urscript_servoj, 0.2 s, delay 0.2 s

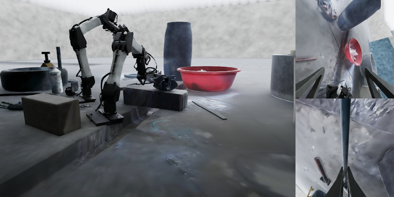R joints 40 121 101 -48 -3 77, 376 93 168, 25 27 -93, -56 -74 -37, 7. L joints 19 78 106 -55 7 -55, 358 332 508, 87 18 -46, 49 -44 76, 94. Camera -331 -1163 394, 50 84 -23, 86 -51 -1
servoj([0.6908, 2.1102, 1.7616, -0.8459, -0.0505, 1.3501]) # right
rq_move(235) # right
servoj([0.3337, 1.3668, 1.8463, -0.9550, 0.1205, -0.9572]) # left
rq_move(0) # left

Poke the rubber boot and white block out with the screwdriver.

servoj([0.6188, 1.9807, 1.6972, -0.7358, 0.0000, 1.4188]) # right
rq_move(255) # right
servoj([0.2679, 1.3748, 1.8191, -0.9494, 0.0992, -1.0207]) # left
